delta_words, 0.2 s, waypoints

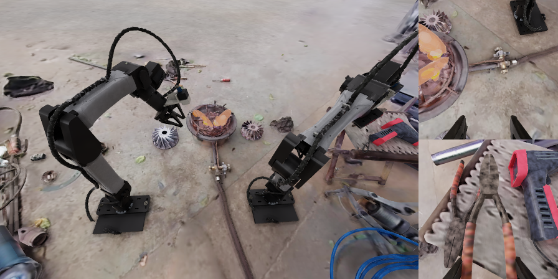R 540 372 436, 68 66 32, 37 7 -93, 50. L -96 445 477, 69 72 -8, -11 -2 -99, 45. Camera 715, 3 76 65, 100 -3 0

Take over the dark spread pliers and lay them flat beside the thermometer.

R left 1 down 3 near 1 tipaway 0 close 13 L right 0 tipaway 0 open 1
